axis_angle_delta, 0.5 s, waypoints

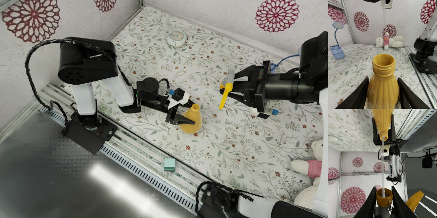R 207 -97 320, -10 85 -52, -99 -11 1, 30. L 195 -43 111, 21 -97 -9, -98 -21 1, 58. Camera -84 -85 694, 38 22 -90, 51 -86 0

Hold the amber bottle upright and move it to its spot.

right position: -0.4 4.5 -1.7; rotation: 0.07 0.04 1.00 8.8; gripper: 1.9
left position: 0.0 0.0 0.0; gripper: 4.9
